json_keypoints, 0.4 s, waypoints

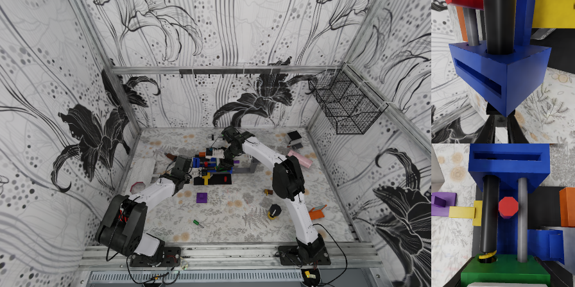R 394 43 97, -3 53 -85, 100 4 -1, 66. L 367 215 99, 70 4 -71, -71 0 -70, 12. Camera -129 58 895, 64 0 -77, -1 -100 -1
{"right": {"points": [397.7, -20.5, 198.9, 351.3, 42.0, 97.9, 437.6, 45.0, 97.1]}, "left": {"points": [283.1, 211.0, 184.8, 356.1, 215.4, 88.3, 378.6, 215.5, 110.5]}}

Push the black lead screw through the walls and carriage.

{"right": {"points": [397.9, -20.3, 199.1, 372.1, 42.8, 97.8, 417.5, 44.4, 97.3]}, "left": {"points": [283.0, 199.7, 185.1, 360.1, 203.1, 92.7, 374.4, 203.2, 106.8]}}
